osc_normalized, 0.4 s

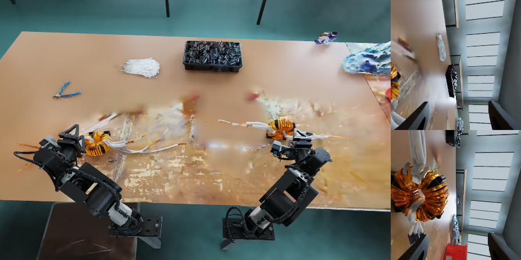R 349 -428 180, 98 0 -19, 19 1 98, 69. L 315 476 211, 99 -5 -9, 9 -9 99, 70. Camera -158 3 986, 54 -1 -84, 2 -100 2

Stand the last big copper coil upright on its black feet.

[0.000, 0.000, 0.005, 0.000, 0.000, 0.000, -0.48, -0.003, -0.005, -0.012, -0.014, 0.004, 0.001, -0.48]
